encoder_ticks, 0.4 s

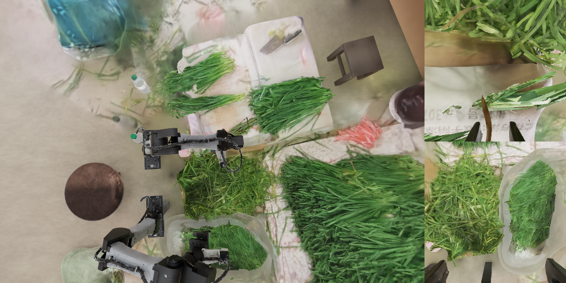R joints -13 78 98 -84 -6 -12, 278 -225 580, 45 -1 -89, -1 -100 0, 93. L joints 0 113 78 -56 1 83, 357 171 308, -1 -2 -100, -99 -11 1, 28. Camera 305 109 1439, 2 7 -100, 100 -7 1
1894,2935,3164,1096,1982,1915,93,2043,3337,2940,1413,2058,2997,28

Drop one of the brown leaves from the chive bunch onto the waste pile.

1894,2935,3164,1096,1982,1915,93,2044,3340,2939,1421,2058,2999,21
